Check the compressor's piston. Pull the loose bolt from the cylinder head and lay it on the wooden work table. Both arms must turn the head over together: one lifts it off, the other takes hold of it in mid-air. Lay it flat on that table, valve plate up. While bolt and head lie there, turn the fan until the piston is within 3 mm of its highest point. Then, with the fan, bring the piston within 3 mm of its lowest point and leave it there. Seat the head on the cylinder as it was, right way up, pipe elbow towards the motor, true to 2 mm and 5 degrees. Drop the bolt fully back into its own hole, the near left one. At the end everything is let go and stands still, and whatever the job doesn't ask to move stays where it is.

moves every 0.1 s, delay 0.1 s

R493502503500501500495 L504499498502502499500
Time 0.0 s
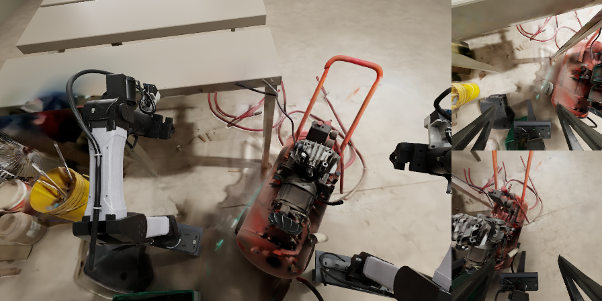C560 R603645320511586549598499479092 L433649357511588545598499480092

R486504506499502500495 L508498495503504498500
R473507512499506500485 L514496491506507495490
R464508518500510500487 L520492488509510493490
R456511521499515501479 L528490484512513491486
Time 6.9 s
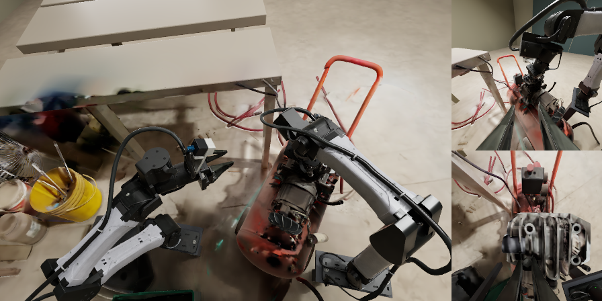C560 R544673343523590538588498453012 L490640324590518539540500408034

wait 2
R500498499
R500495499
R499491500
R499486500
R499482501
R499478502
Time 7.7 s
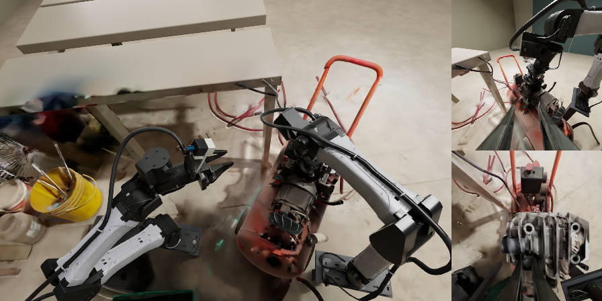C560 R544672342523590536588497453012 L490640324590518539540500408034

R499478502
R499479502503500501500
R499481503504500501500
R499482503504500501500
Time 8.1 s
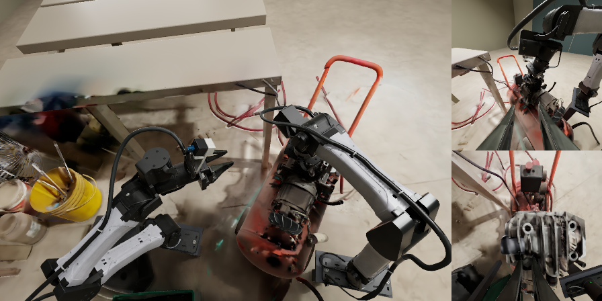C560 R544671342523591534588496453012 L490640324590518539540500408034

R500483503504500501500
R499483503504500501500
R499483503504500501500
R500483503504500501500
R499488503504500501500
R499491503504500501500
R500494503504500501500
R500495503504500500500
R501498501503500500500
R501500501503500500500
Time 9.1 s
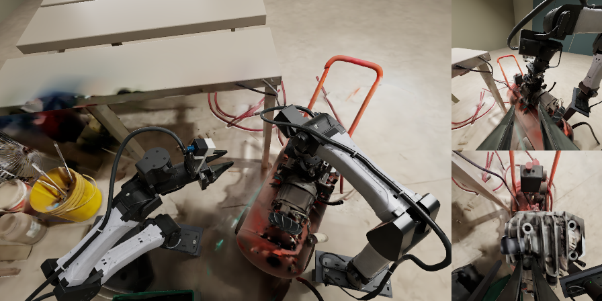C560 R544671342523591535588496453012 L490640324590518539540500408034

R501502502
R501503502
R501502502
R501501502
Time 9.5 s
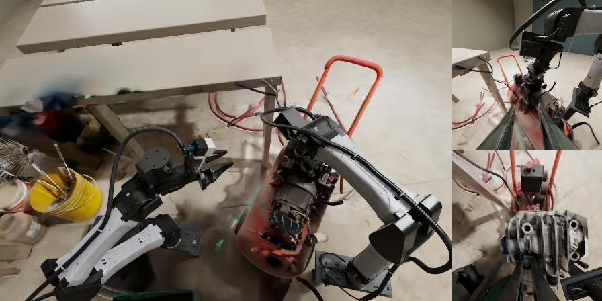C560 R544673342522591536588497453011 L490640324590518539540500408034

R501499502
R501499502
R501499502
R500499502
hold
R501499502
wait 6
R500496503502500499500
R500493505503500500500
R500491505503500500500
R500489505503500500500
R500487505503500500500
R500484505503500500500
R500481505503500500500
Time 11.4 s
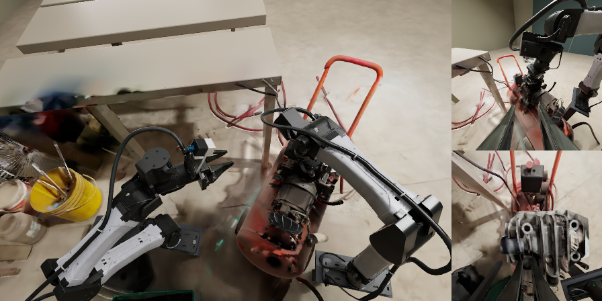C560 R544672342522591536588497453011 L490640324590518539540500408034

R499478506504500500500
R499480506504500500500
R499483506504500500500
R499485506504500500500
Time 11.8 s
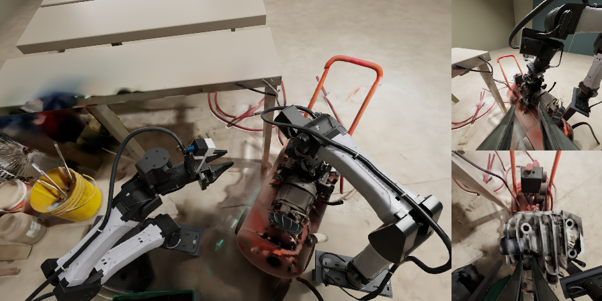C560 R544670342522591536588497453011 L490640324590518539540500408034

R499486506504500500500
R499486506504500500500
R500487505504500500500
R500491504504500500500
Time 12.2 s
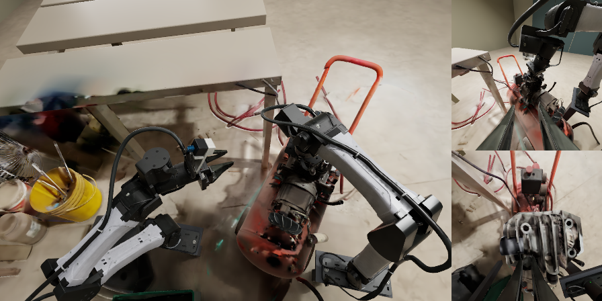C560 R544669342522590536588497453011 L490640324590518539540500408034

R500495503
R499497502
R499497501
R498498501
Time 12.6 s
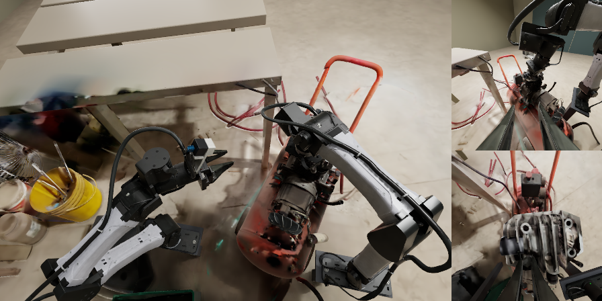C560 R544668343523590538588497452011 L490640324590518539540500408034

R498498501
R499498500
hold
hold
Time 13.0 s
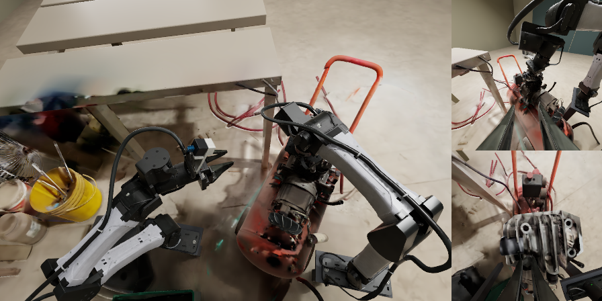C560 R544667343523589539588498453011 L490640324590518539540500408034

R500499498499500500500
R500500497
R501501496
R502503494497500500500
R502502495
R502502495
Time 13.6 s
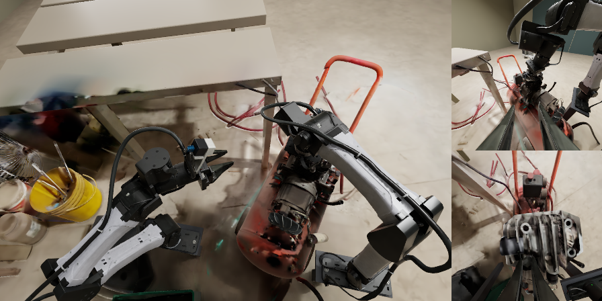C560 R544667343523589539588498453011 L490640324590518539540500408034

R501502496
R501502497
R501502497
R501502497
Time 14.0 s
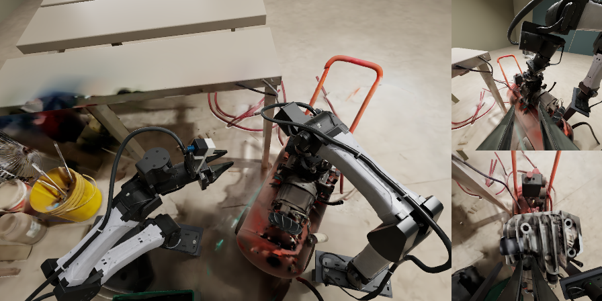C560 R544667343523590538588497453011 L490640324590518539540500408034

R501501498
R501501499
hold
hold
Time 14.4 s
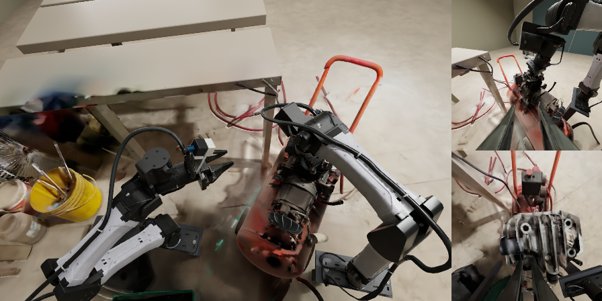C560 R544668342523590537588497453011 L490640324590518539540500408034

hold
R501502500
R501503499
R501504499
R501506499
R501507499
R502508497
R502509497
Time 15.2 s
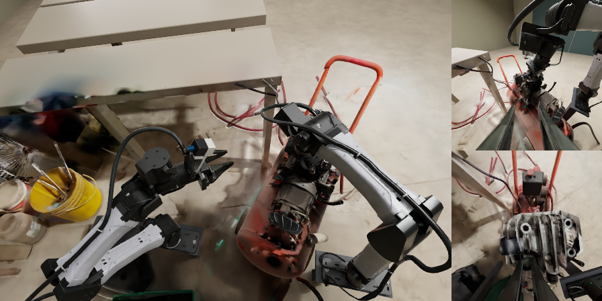C560 R544668342522590537588498453011 L490640324590518539540500408034

R502510497
R502512497
R502514498
R502516498
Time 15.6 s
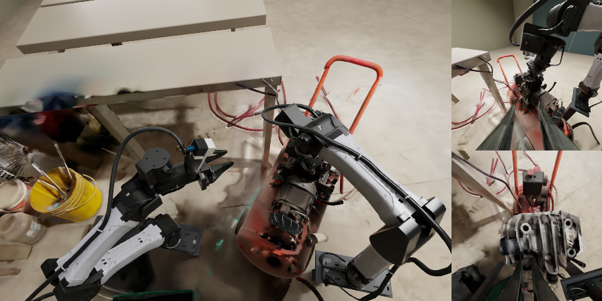C560 R544668342521590539588499453011 L490640324590518539540500408034

R502518498498500498500
R502518498497500498500
R502518498496500497500
R501518499496500497500
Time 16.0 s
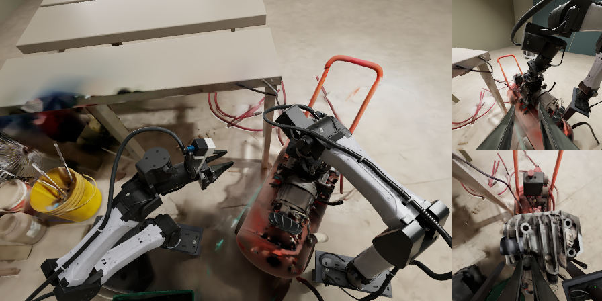C560 R544668342520589540588501453011 L490640324590518539540500408034

R501518499496500497500
R501518499496500497500
R502518499496500497500
R502517499496500497500
R500500500500500500500
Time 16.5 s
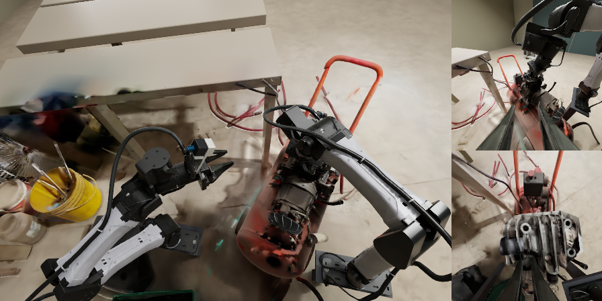C560 R544668342520589541588501453011 L490640324590518539540500408034

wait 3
R501501500500500502500
R501501500501500503500
R502501499502500505500
R503501499502500506500
R503501499501500506500
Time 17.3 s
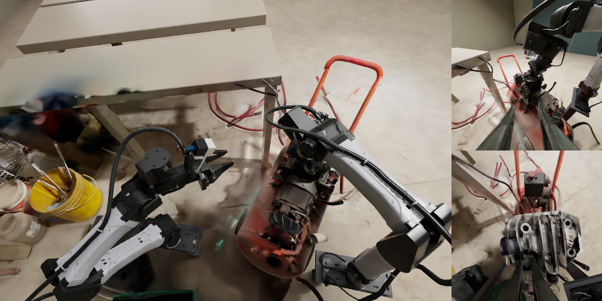C560 R544668342517589543588505453011 L490640324590518539540500408034

R502501499501500506500
R502501499501500505500
R503502498501500506500
R502502498500500505500
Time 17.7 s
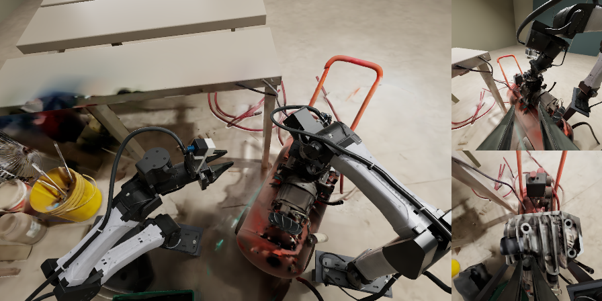C560 R545668342514588545588510454011 L490640324590518539540500408034

R502502498499500504500
R501502498498501502500
R501502498498501502500
R501502498498501502500
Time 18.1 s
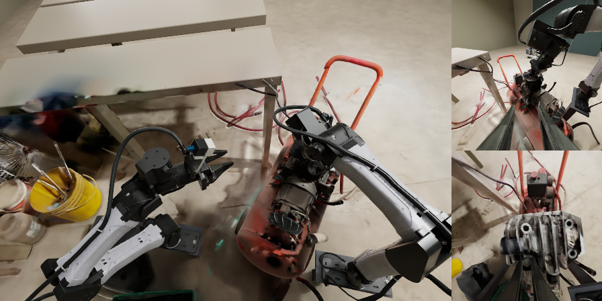C560 R545668342512588546588511454011 L490640324590518539540500408034

R501502498
R500502498
R500501497
R500501497
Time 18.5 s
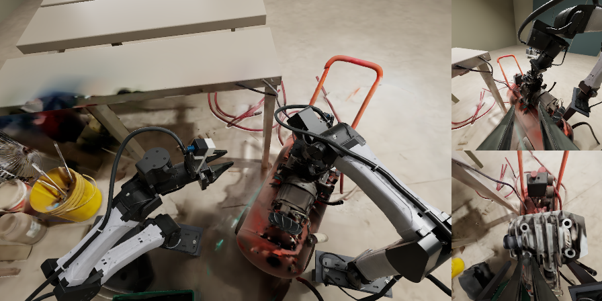C560 R545668342511588545588512454011 L490640324590518539540500408034

R500501498
R500501498
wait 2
R498498500499500499500
R498496501498500496500
R497494503497500495500
R500500500500500500500
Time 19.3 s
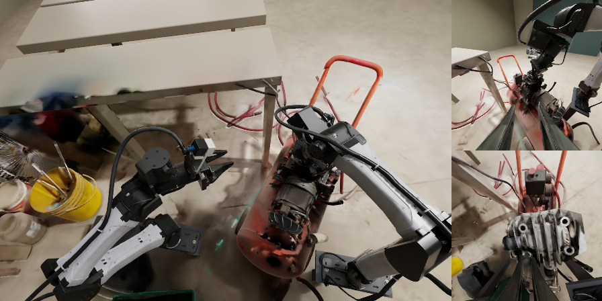C560 R546668341513590542588510453011 L490640324590518539540500408034

R500500500500500500500
R500501498
hold
hold
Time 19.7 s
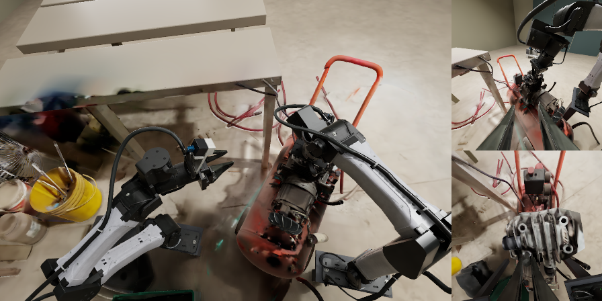C560 R546668341513590541588509453011 L490640324590518539540500408034

R499498500
R499495500501500500500
R500492500503500501500
R499490500504500502500
R500489499504500502500
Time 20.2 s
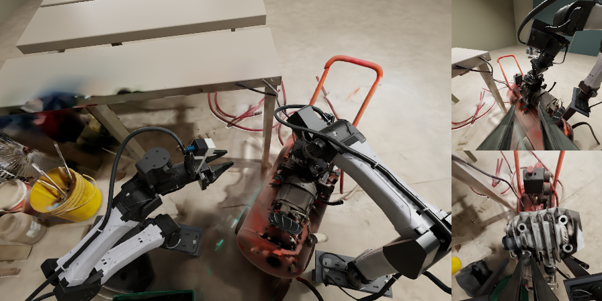C560 R546667340513590541588509453011 L490640324590518539540500408034

R501488498504500502500
R501488498504500502500
R500489499504500501500
R500488499504500501500
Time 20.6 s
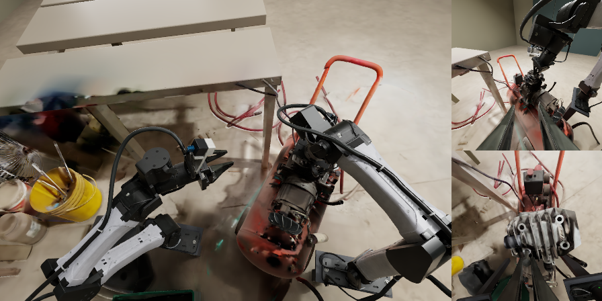C560 R546665339512590543588511453011 L490640324590518539540500408034

R500487499505500502500
R500487500505500502500
R501485499505500502500
R500487499505500502500
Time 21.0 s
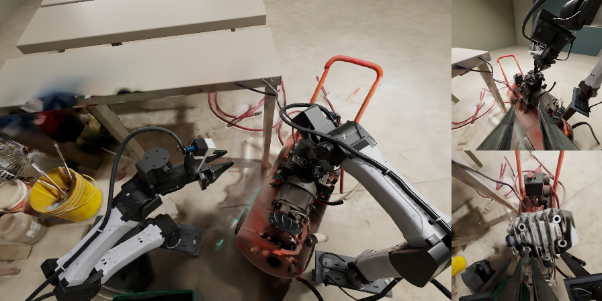C560 R547663339511589545588513453011 L490640324590518539540500408034

R500489500505500501500
R500487500505500502500
R500488500505500502500
R499491501504500501500
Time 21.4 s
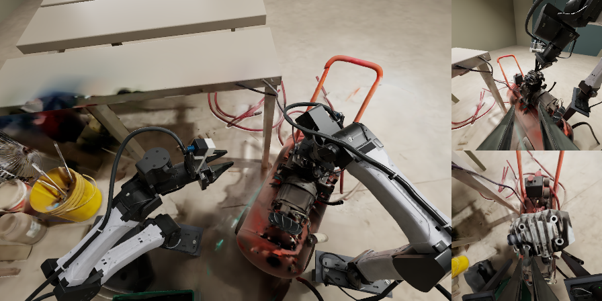C560 R548660338509588547587516454011 L490640324590518539540500408034

R499494502503500501500
R498495502
R498496502
R498496502
R498496502
R498496502
R498496502
R498497502
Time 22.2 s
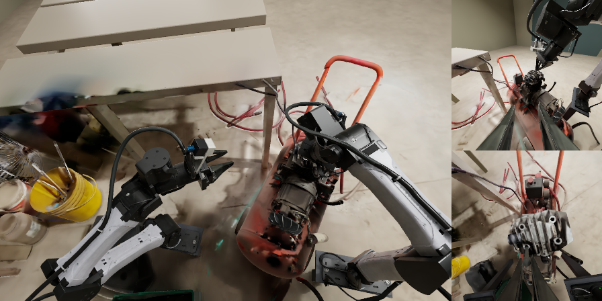C560 R548659337509587548587516454011 L490640324590518539540500408034

R498498502
R499498501
hold
hold
